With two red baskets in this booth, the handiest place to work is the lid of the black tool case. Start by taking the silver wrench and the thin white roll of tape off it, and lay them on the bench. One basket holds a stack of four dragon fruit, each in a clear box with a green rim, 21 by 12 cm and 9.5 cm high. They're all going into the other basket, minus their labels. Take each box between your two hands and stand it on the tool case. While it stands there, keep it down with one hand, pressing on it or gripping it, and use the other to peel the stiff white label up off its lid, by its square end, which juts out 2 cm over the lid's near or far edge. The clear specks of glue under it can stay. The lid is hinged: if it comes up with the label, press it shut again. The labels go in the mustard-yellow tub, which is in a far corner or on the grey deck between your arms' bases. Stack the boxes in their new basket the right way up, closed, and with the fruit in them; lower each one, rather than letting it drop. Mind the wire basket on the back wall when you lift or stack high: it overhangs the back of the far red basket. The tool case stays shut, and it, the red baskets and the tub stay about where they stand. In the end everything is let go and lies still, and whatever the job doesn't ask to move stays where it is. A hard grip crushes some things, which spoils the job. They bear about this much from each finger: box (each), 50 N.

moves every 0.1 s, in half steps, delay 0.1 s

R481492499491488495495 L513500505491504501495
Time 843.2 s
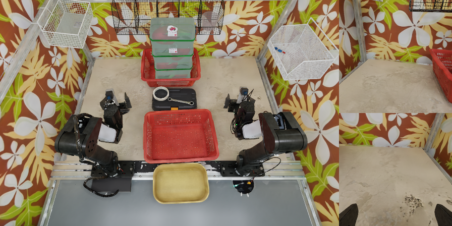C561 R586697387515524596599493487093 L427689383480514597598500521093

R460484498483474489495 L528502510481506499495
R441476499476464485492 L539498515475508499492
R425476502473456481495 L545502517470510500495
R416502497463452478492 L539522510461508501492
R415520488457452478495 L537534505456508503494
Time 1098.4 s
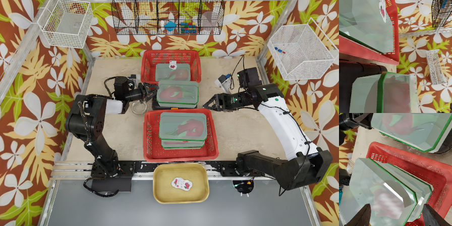C561 R540665352427565519568568529063 L482689390588523542528404496043

R487480574496524535500
R488480562497520531500
R491486571497524531506
R492486578498526533506
R494488568500522530500
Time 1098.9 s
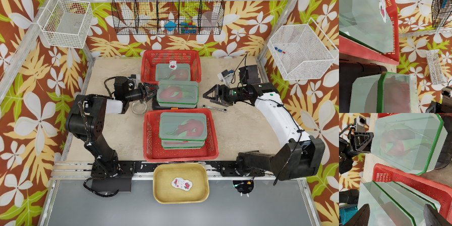C561 R539667365422556527561578514069 L482689390588523542528404496043

R495500571500522530500
R497508571502522530500
R499514572502522530500
R498524568503520527500
R496520558506516524500
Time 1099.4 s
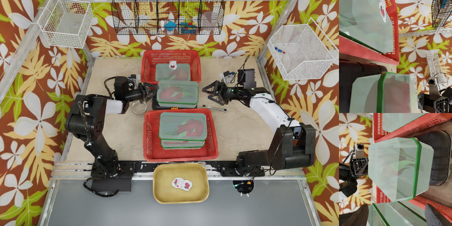C561 R540677377420548536551586498069 L482689390588523542528404496043

R495514549509512521500
R497508544513510518500
R498494535513506516500
R490488526515504512500
R483486522514502509500
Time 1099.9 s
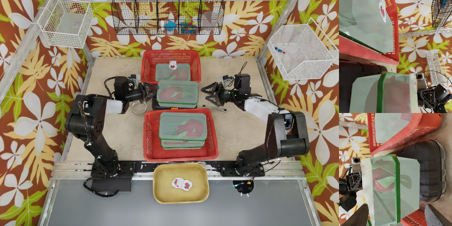C561 R540685382420543541544589493069 L482689390588523542528404496043

R481488516512500509500
R480492514508500507500
R481494512509500505500
R481494510509502505500
R483494511509502503500
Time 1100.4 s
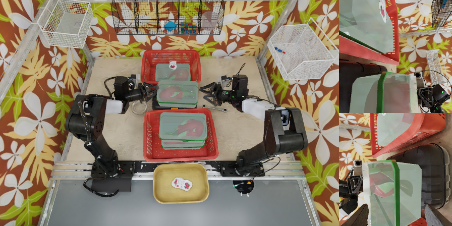C561 R538687384419540542542591494069 L482689390588523542528404496043

R486492510508502503500
R490488511508502503500
R492486510508500503500
R492486505508500503500
R492488505508500503500
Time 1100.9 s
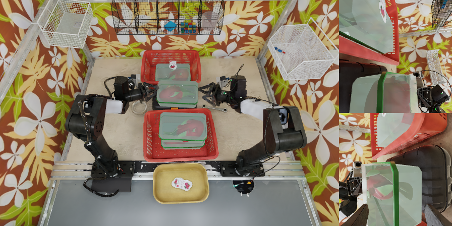C561 R537687385419540544541591494069 L482689390588523542528404496043

R492488504506500502500
R492488504
R493490502
R495490502
R495490502
